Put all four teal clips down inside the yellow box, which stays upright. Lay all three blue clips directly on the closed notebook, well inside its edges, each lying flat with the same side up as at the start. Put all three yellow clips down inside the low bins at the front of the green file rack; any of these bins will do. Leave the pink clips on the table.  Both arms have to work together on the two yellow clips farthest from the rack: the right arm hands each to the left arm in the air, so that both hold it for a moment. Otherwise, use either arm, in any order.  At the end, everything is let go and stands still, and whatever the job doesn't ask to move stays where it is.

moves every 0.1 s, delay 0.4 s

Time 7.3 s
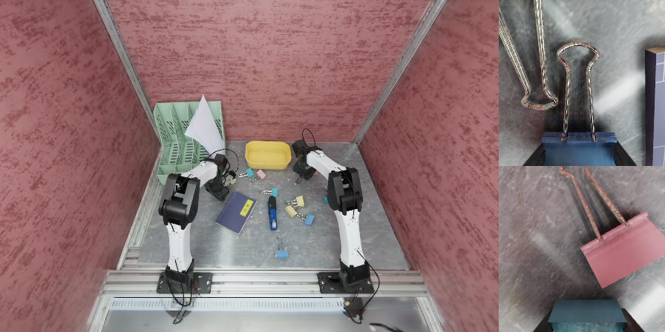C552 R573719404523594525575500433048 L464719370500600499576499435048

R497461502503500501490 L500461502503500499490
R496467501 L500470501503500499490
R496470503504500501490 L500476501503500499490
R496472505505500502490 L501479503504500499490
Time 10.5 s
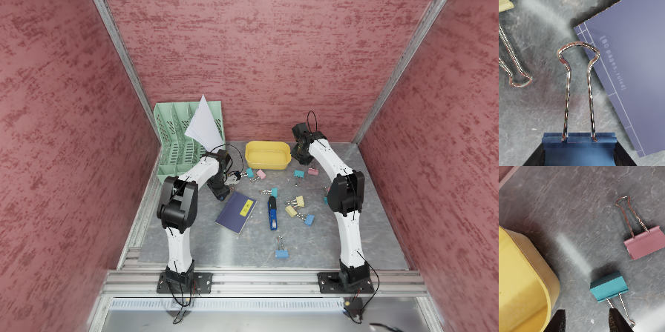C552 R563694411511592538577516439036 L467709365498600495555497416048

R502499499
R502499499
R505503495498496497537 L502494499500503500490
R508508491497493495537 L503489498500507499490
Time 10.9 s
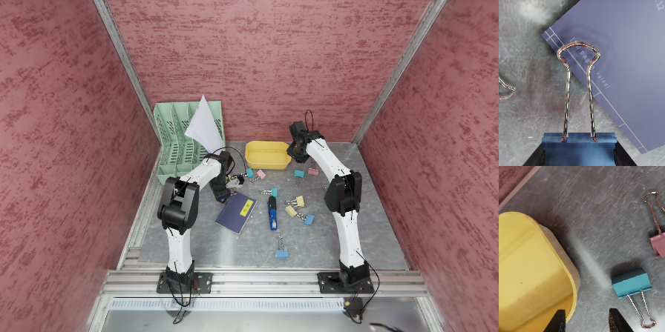C552 R558693413506591541579521442036 L468709364498600494545496411048

R512509487495486492520 L504490492499514499490
R515505486496481490500 L505492486498520499490
R516501488497477490500 L509493487500524499490
R517500487498476490500 L512494490502527498490
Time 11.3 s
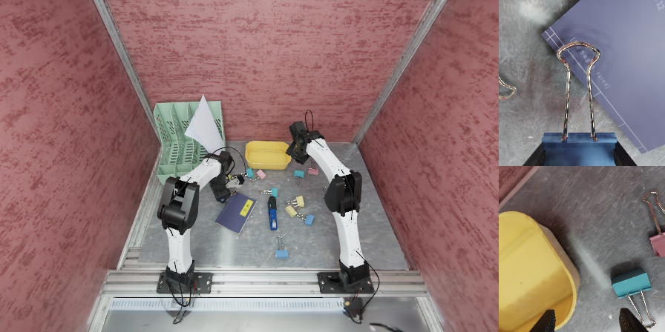C552 R558694412506592539580519443072 L468709364498600494544496410048

R514504490498478492500 L512492490503528497490
R511508492498481493500 L511490492505528497490
R507510497499485496500 L511489492505528497490
R505510499500488497500 L511489492505528497490
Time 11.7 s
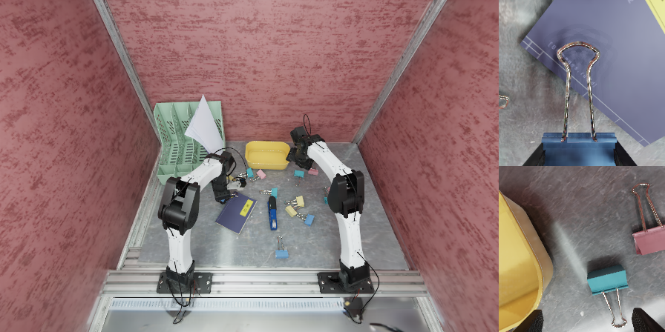C552 R562699407509594533589508455073 L469709362497600493529494404049

R504508502501491499500 L511490492504528497490
R502507504502494500500 L511490491504528497490
R502504504502495500500 L511492490504528497490
R501503503502496501500 L511493490504529497490
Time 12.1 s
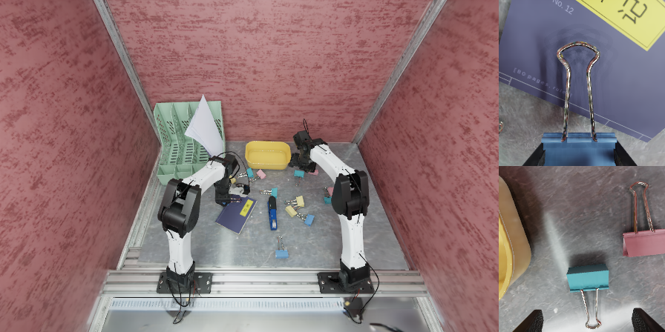C552 R566704403510595530596499470073 L473709359497600495500495400049

R502502502501497501500 L510504491503525497490
R502503502 L508516492502522498490
R502502502 L506516495502515498490
R502504501 L506512499503510497490
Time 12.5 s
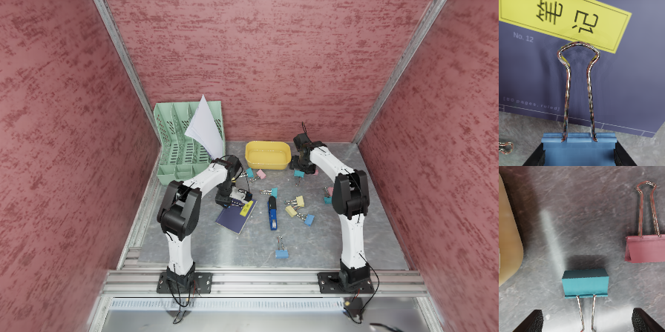C552 R566706403510594531597499474073 L475709357498600496477496403049

R501504500 L505507502503506497490
R501504500 L504506500502504498490
R501503500 L503504497
R501503500 L503503496
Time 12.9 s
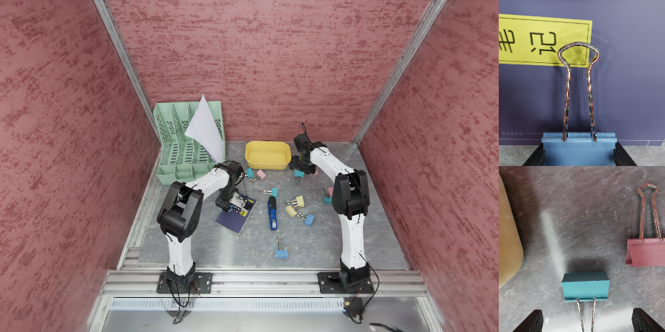C552 R566706404510594532597499474073 L477713355498600497459497409049

R501502500 L502503495
R501502499 L502503494
R501502499 L502503494
R501502499 L502502495
